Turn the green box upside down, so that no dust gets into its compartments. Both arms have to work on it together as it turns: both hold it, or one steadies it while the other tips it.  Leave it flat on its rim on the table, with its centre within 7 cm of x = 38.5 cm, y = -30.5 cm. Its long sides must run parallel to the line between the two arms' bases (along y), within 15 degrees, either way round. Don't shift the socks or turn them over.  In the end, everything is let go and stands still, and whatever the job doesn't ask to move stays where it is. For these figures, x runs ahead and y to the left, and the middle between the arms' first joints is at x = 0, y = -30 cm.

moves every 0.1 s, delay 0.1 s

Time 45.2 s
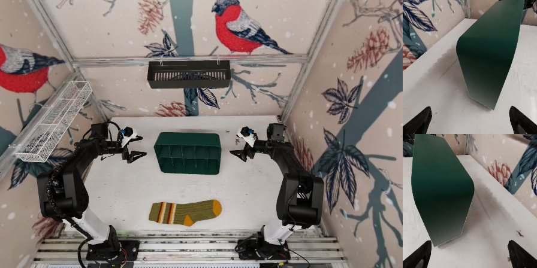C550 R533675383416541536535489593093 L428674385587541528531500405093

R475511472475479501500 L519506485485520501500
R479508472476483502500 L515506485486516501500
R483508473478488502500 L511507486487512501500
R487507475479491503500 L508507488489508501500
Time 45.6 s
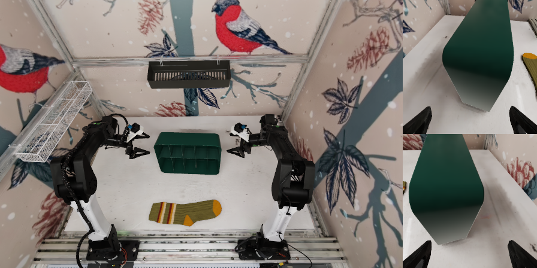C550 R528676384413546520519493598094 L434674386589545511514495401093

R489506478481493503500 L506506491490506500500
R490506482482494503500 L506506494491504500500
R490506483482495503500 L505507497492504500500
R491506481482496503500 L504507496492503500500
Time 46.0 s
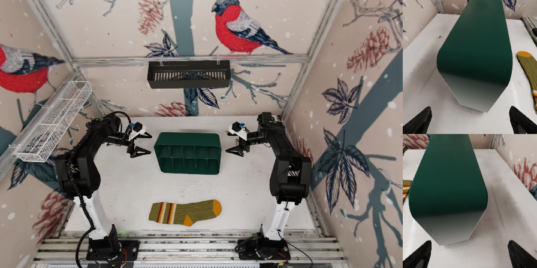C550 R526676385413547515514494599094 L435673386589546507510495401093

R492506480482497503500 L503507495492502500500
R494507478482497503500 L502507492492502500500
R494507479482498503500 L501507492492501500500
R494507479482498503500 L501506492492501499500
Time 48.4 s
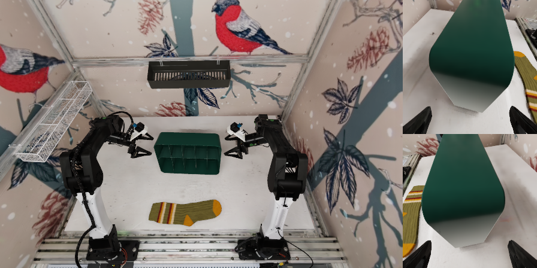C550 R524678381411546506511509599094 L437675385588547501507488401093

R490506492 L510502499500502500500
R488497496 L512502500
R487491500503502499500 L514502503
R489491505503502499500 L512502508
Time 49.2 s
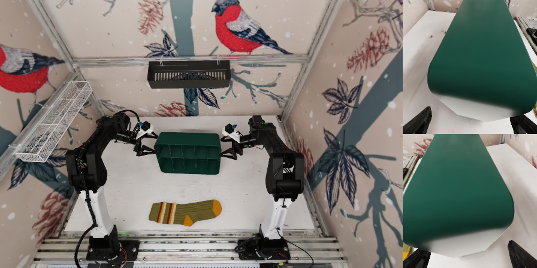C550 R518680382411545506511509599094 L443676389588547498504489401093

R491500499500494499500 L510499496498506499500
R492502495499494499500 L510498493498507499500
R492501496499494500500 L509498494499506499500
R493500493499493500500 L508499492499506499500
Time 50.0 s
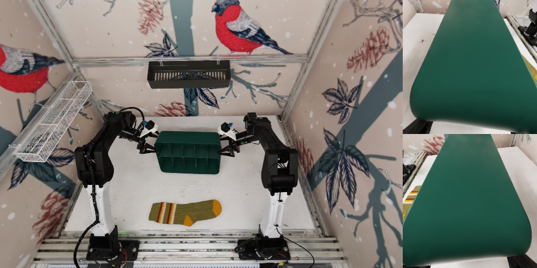C550 R515680382411545497502509600086 L447676388588546490494490401086

R497499493500498500484 L502499492498501499483
R497499493500498500484 L502499492498501499483
R497499493 L502500492
R497499493 L502499492
R498499493 L502499492
R498499494 L502500493
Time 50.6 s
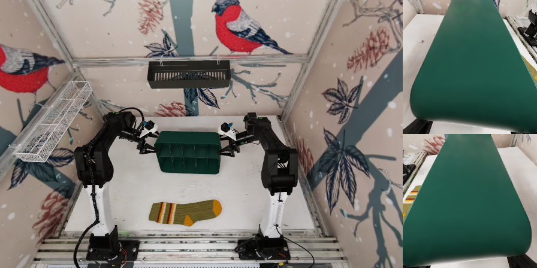C550 R515680382411545497501508600086 L447676388589545490494490401086

R498499494 L502500494
R498499495 L502500495
R498499495 L501500496
R498499495 L501500496
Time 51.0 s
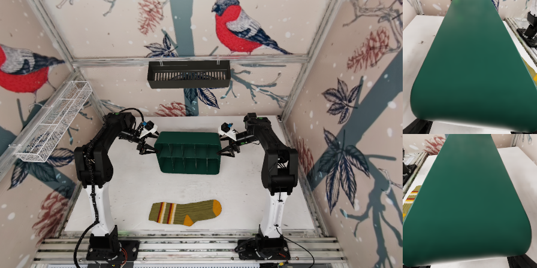C550 R515680382411545497501509600086 L447676388589544490494489401086

R498499496 L501500496
R498499497 L501500497
R498499498 L501500498
R498499499
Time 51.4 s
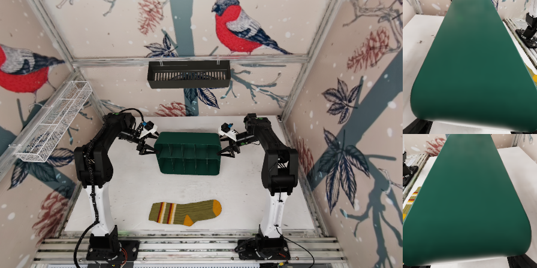C550 R515680381411544496501511599086 L447676387589544489494487401086

hold
hold
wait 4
R499492501508499499490 L501492502508501501490
R499484502514499499490 L501485503514501501490
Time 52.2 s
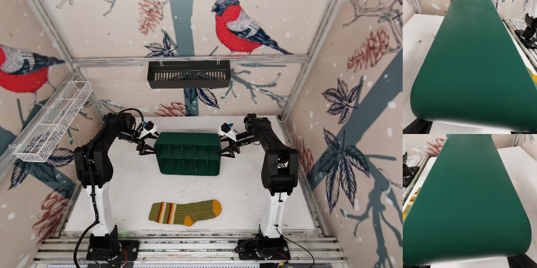C550 R515680380411544496501511599086 L446676386589545488494487401086

R499478501522498499490 L501479501522500500490
R498474502530498499490 L501474501530500498490
R498476502534497499490 L501474500534500497490
R499478504536497500490 L501475503537500496490
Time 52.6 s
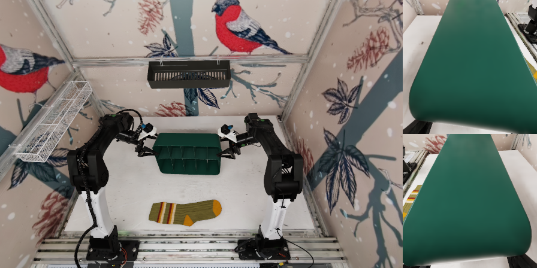C550 R514675376412547502501497600086 L446672382587548496495500400086

R499484507537497500490 L502480504537501496490
R499488509537497500490 L502484506537501496490
R499490511538497500490 L502486507538502496490
R499490512539497500490 L502486507539502496490
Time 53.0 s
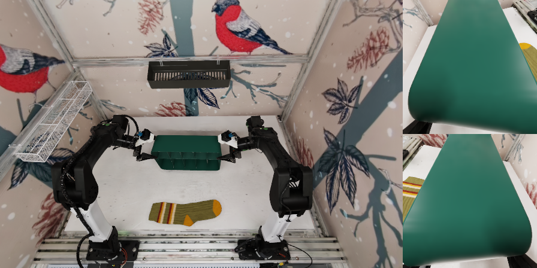C550 R514673372412546511499475597086 L446670377587548508496523403086

R499491513541497500490 L503487508540502496490
R499491513542497500490 L503487508542502497490
R499492514543497500490 L503488508543503497490
R500492515544497500490 L503489509544503497490
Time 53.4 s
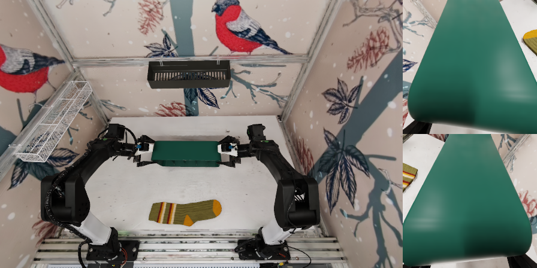C550 R514676369412543521498454589086 L445673372587545520498544410086

R500493516545497500490 L504490510545503498490
R500493517546497500490 L504490510545504498490
R500494517547497501490 L504491510546504499490
R500495516547497500490 L504493509546504499490
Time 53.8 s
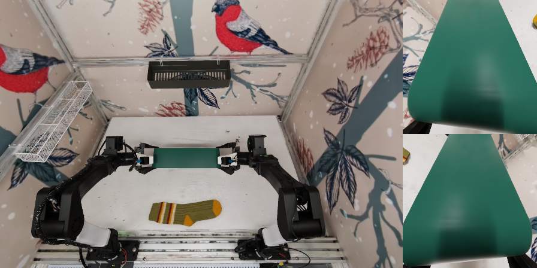C550 R514682368412537530497433574086 L445678369587538532499566425086

R500497515547497500490 L504495507547503500490
R500497514547497500490 L504497506546503500490
R499499513545497500490 L504499506545503501490
R499501514544497500490 L504500506545503501490
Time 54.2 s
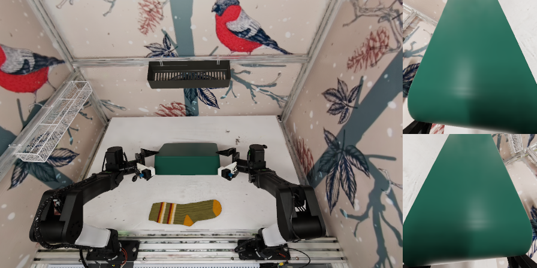C550 R514688367412528538496416554086 L445685366587528541500583444086

R500505513541498500490 L504504505541504501490
R500508510538498500490 L504508502538504502490
R500500509531498500490 L504500501531504502490
R500500507525498500490 L504500500525505502490
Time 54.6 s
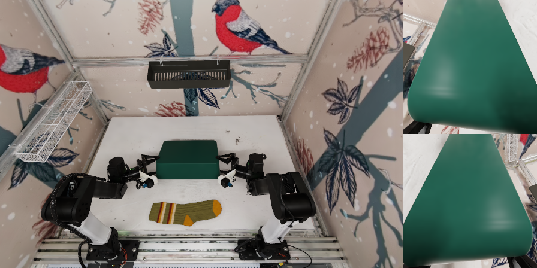C550 R514696368412520542495406534086 L445692366586518547500593464086

R500501506520498500490 L504502499520505502490
R500504506518498500490 L504505498518505502490
R500504504515498500490 L504505497515505502490
R500504503512498500490 L504506495512505502490
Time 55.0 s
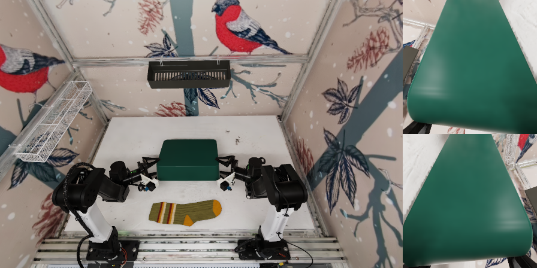C550 R514699368412516544495404526086 L445695367586515549500596472086

R500505502509498500490 L504506494509505502490
R500506501507498500490 L505508494507505502490
R500507501506498499490 L505509493505505502490
R500509500504498499490 L505511493504505502490
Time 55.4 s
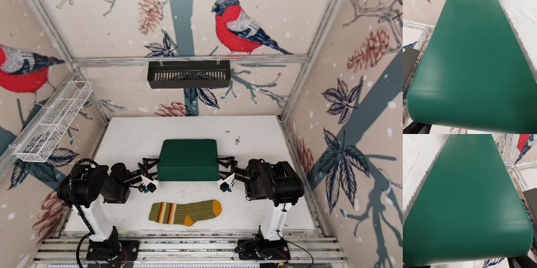C550 R514700369412515544495403523086 L445697367586514549499597474086

R500512500503498499490 L505513492503506502490
R500512500502498499490 L504513492502506502490
R500511499 L505512492502506502490
R501510499 L505512492501506502490
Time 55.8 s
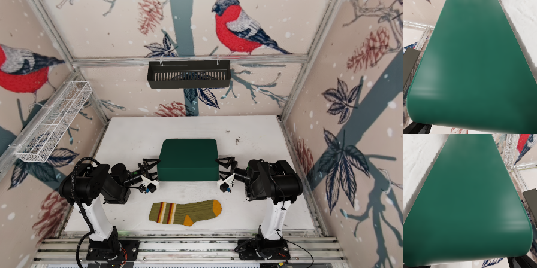C550 R514700369412515544495403522086 L445697367586513549499597475086

R501510499 L505512492501506502490
R500510499 L505512492501506502490
R500510499 L505512492501506502490
R501510499 L505512492501506502490
R500510499 L505512492501506502490
R500510499 L505511492501506502490
R501510499 L505511492501506502490
R501510499 L505511492501506502490
R500510499 L505512492501506502490
R500510499 L505512492501506502490
R500510499 L505511492501506502490
R501510499501498500514 L505511492501506502490
R501510499501498500509 L505511492501506502490
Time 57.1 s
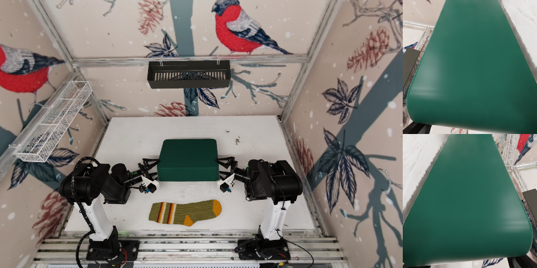C550 R513701369412515544494403522087 L445697367586513549499597476086

R504510500501498500507 L504511492501505501490
R516503506499503502500 L498509495496503499490
R529497510498510503500 L495507497495500498490
R539495511496515503500 L496506497496500499490
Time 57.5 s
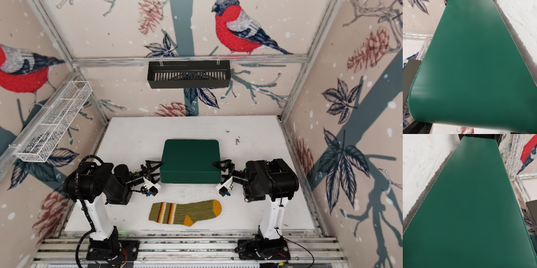C550 R512704366410516539490402518093 L448699365588513545494598483086

R543484509498517501500 L499507493501500502490
R543470509502516500500 L500507491506500505490
R533457506506513497500 L499507491507499506490
R527445508512510496500 L497506495510498507490
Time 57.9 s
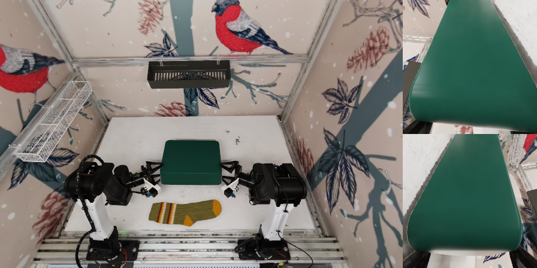C550 R520704363414521546489404525094 L450699362590513542494598482086

R523432512519508495500 L495506498513497509490
R520435517521507497500 L493507501514496510490
R516428519524505498500 L490510504513495511490
R515434523523505500500 L488514506511494512490
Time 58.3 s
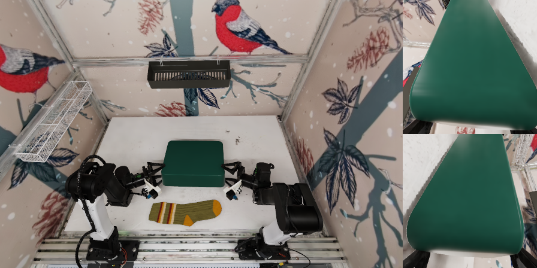C550 R522699358416528547482405525095 L452697360592509538496599485086

R512420524527503499500 L486515507510493512490
R511422528527503501500 L485515509510492511490
R511423530528503502500 L485515509511492511490
R510428530527503504500 L485515510511491511490
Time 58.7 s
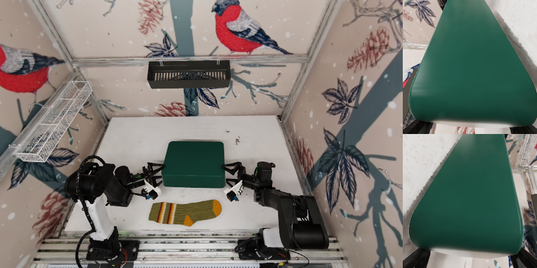C550 R522696357417531547478406524095 L452697359592510537496599484087

R510431530526503504500 L486515509511491511490
R510430530526503505500 L486514509511492511490
R510430530526503505500 L486514509511492511490
R510432529526503505500 L486514509511492511490
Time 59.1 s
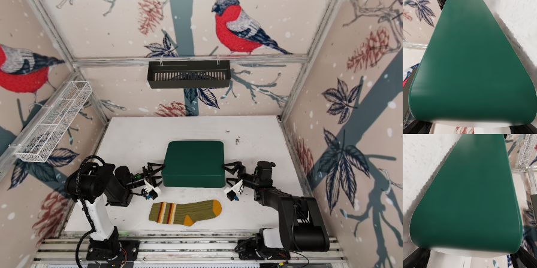C550 R523694358418530548478405522095 L452697360592510538496599484088

R504426522527500502500 L486514510510492511490
R488431514525493501500 L485515510509492511514
R474439506522488499500 L486516509508492511505
R461469501512485499500 L490511507507494508506
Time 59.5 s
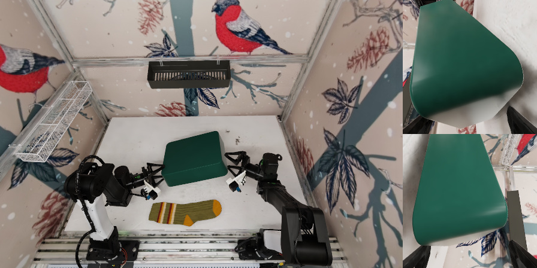C550 R523667365416513552480402492095 L449703360589517542488598485093

R454520496493485498500 L496493508509497503500
R463553499481490497500 L496492507505497501500
R473572505474495495500 L496492507504497500500
R480578508473498494500 L496493507504497500500
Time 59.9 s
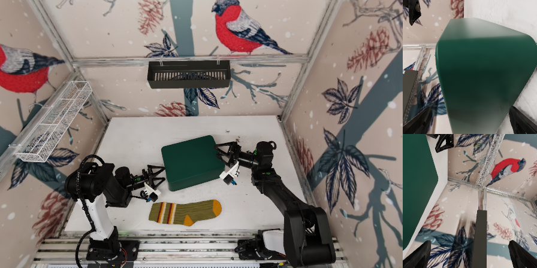C550 R509661363407509536483403481095 L449704360589518542485598489093

R487572507475500494500 L496493507504497500500
R493578506473502493500 L496493507504497500500
R497582504472504493500 L496493507504497500500
R498576503474504493500 L496493507504497500500
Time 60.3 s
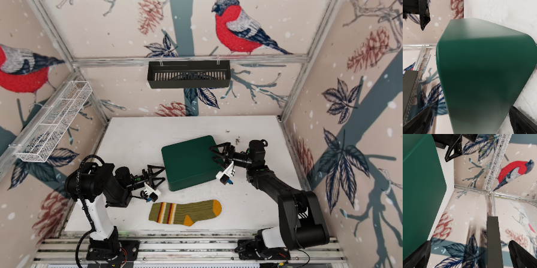C550 R506669366406514532482402490095 L449704360589518542485598489093

R499568499477504493500 L496493507504497500500
R499562497479504494500 L495493508504497500500
R499565497478504493500 L495493507504497500500
R499565497478504493500 L495493507504497500500
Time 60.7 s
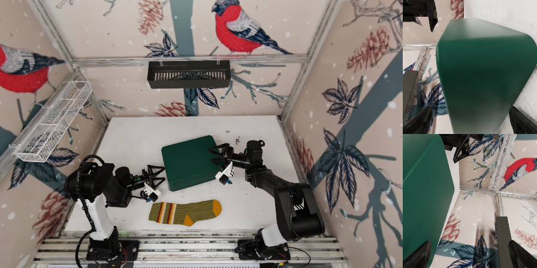C550 R506675368407517531481402496095 L449704360589518542485598489093

R499561496479504493500 L494494507504497500500
R499554494481504494500 L490494507504496501500
R500553494482504494500 L485495507504495501500
R500554493481504494500 L477496508503492502500
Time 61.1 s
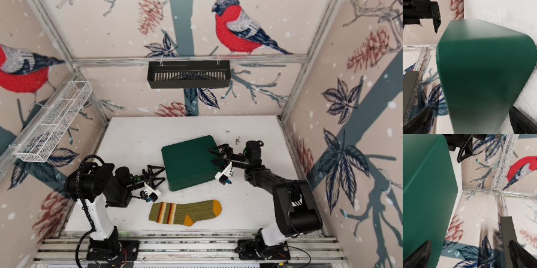C550 R506676368407518531481402498095 L448704360589518542485598490093

R500554493481504494500 L473496507503491503500
R501551493482504494500 L469496505502489503500
R502541493486504495500 L467496504502489504500
R502525496491503496500 L466492505499488503500
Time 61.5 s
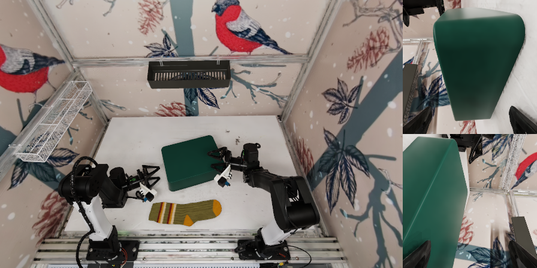C550 R505686367408524530478403510094 L440704361584520550483598489093

R502514498495502498500 L466488506497487502500
R507496495500503499500 L471471506495488501500
R513478493506505500500 L477453508496490501500
R525471492509509500500 L486439508500493500500
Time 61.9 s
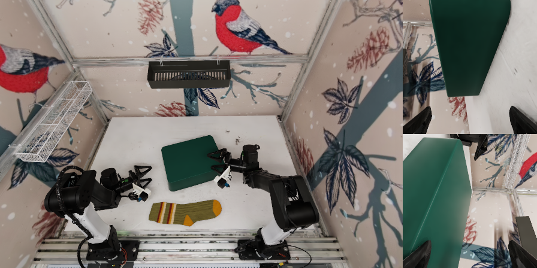C550 R506686366409525532476403510094 L431701361577528557481596479093

R531465495512510501500 L492440509502495499500
R533466500513510501500 L495452506500497498500
R522476501510507501500 L496467505500497498500
R517480499509505501500 L496465507502498498500
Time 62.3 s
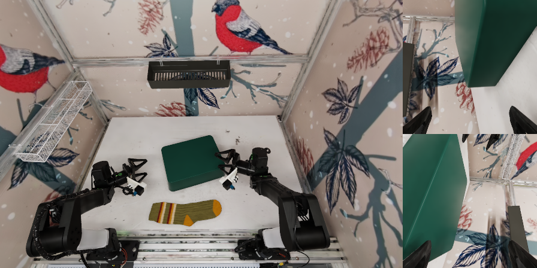C550 R516679365413523544477403505094 L430689361575530558480595476093

R516481499508504501500 L496461508505498499500
R517477500509505501500 L495456510508498499500
R515476500510504501500 L495455510511498500500
R512478498509503501500 L496459509511498499500
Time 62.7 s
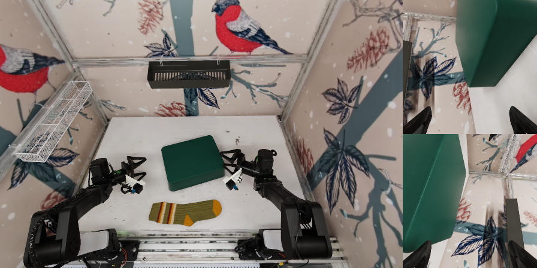C550 R520677365416521549477403503094 L430685361575533557481594472093

R511481498508502501500 L496461510510498499500
R510481499508502501500 L496460511511498499500
R509481499508502501500 L496458511512498500500
R508481498508501501500 L496457510512498500500
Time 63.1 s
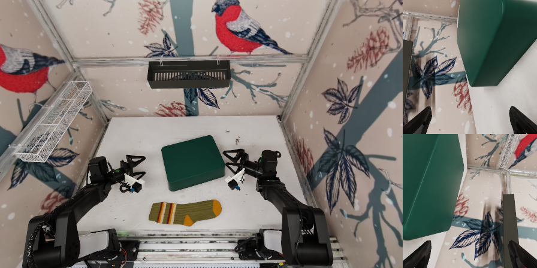C550 R523676365417520553477403502094 L430683361575534557481594470093

R507481498508501501500 L496459510512498500500
R505482498508500501500 L496463511512498499500
R502483498507499501500 L496466510512498499500
R501484498507499501500 L497467510512498499500
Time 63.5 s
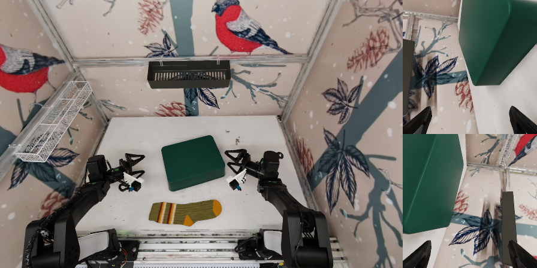C550 R524676364418520554477403502094 L430681361575534557481593470093

R501483498507499501500 L496467510512498499500
R501483498507499501500 L496467510513498499500
R501484499506499501500 L497469510512498499500
R500489499504499501500 L498476509510499499500
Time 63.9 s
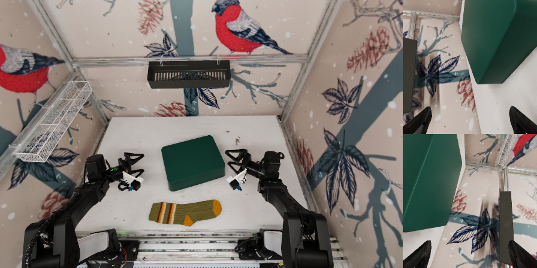C550 R525673364419518555478403498094 L429677362574531560481595474093

R499494500 L499483507507500500500
R499496500 L499490504505500500500
R500497500 L500495502504501500500
hold
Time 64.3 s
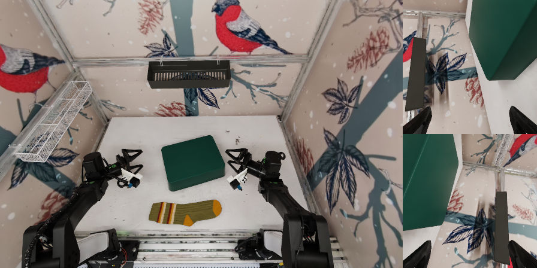C550 R525672364418516555478402496094 L429673364573527562482596479093

hold
L502503498
L501504498
L501504498
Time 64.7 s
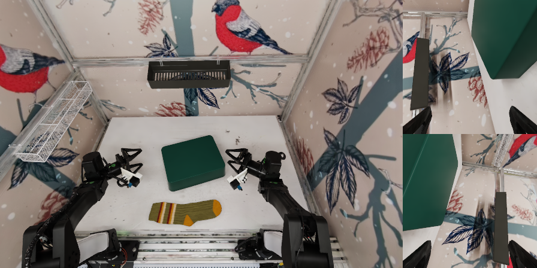C550 R525671364418516555478402496094 L429672364574526562482597482093

L501505498
L501505499
L501505499
L500504499
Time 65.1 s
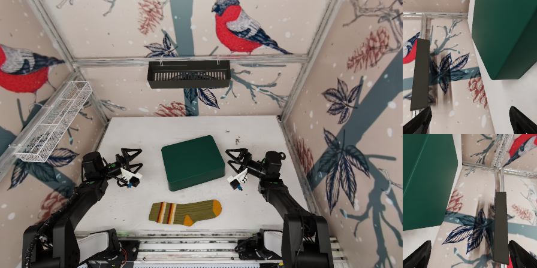C550 R525671364418516555478402496094 L429672364574526562482597481093

L500503499
L500502499
L500502499
L500502499
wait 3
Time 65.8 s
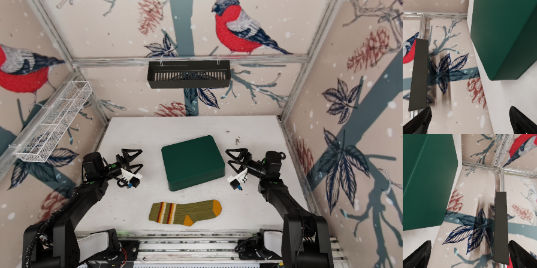C550 R525671364418516555478402496094 L429673363574526562482596481093

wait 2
R501505515497498501500 L502504500498500499500
R501510529494497502500 L503508501497500497500
R501512530494497502500 L503509501497500497500
R501518530489495504500 L506510502496501494500
R501518529487492506500 L508507504496502492500
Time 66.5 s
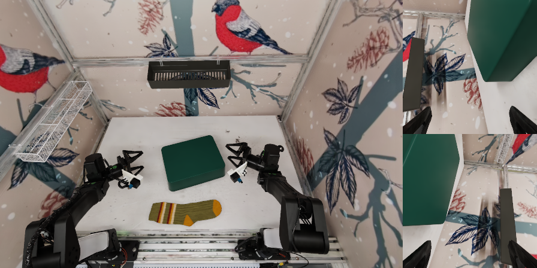C550 R526674373417518553480402502094 L429677363575528561484596476093

R501514523489493505500 L507503504497502492500
R500520522485492506500 L511503504497502491500
R499525519481491507500 L514503503497503490500
R499532527479490508500 L519509504497503490500
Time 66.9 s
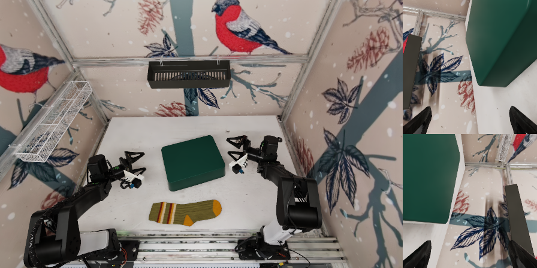C550 R527676383413519546484402510094 L431681364578526558491595470093

R499539527477491508500 L522513505496503490500
R498535515481492507500 L518506505499501492500
R494534509485494506500 L519505507502500494500
R492535507490495505500 L521506509505498496500
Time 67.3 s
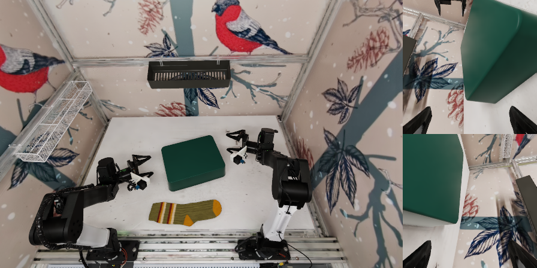C550 R528685393410521538488404524094 L437688364582523552497593463093

R487536505492496504500 L524511510505497498500
R484536502495497503500 L522511512505496499500
R481523497497497502500 L516500515506495499500
R480515493498497501500 L512492516507495499500
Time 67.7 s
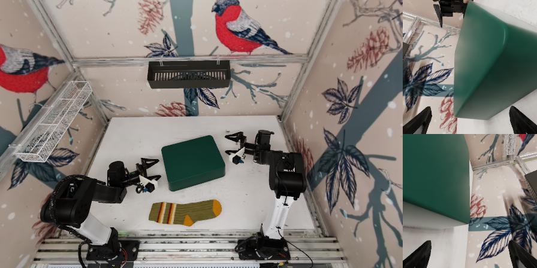C550 R526692396409520536490404527094 L446696364584524550497592461093

R483514491497499501500 L509488515506495499500
R485517490495500501500 L509488515506495499500
R487517490495500501500 L508489515505495499500
R487515492495500500500 L507489515505496499500
